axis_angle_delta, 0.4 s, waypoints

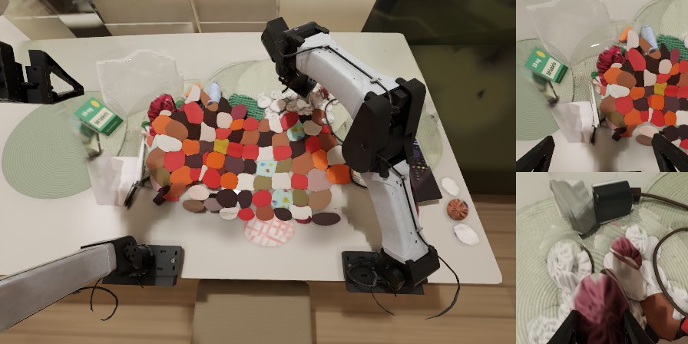R 524 -128 75, 45 -41 -79, -66 -75 0, 42. L 277 354 318, 50 0 -87, -2 -100 -1, 94. Camera 56 4 557, 34 2 -94, 3 -100 -1

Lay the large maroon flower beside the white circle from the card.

right position: -10.2 -8.7 2.2; rotation: 0.32 -0.75 0.57 3.8; gripper: 3.7
left position: 0.0 0.0 0.0; gripper: 9.5
